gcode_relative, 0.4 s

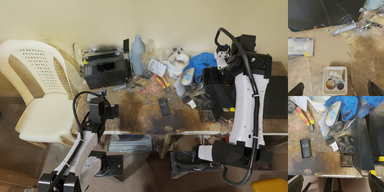R 269 -282 309, 47 -2 -88, -3 -100 1, 92. L 284 200 96, 77 -6 -63, -7 -100 1, 88. Camera -127 27 845, 53 -2 -85, -5 -100 0

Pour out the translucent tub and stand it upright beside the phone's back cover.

T2 G91 G1 X-0.5 Y-0.9 Z-15.9 A-0.5 B-0.4 C-0.4 S86.8
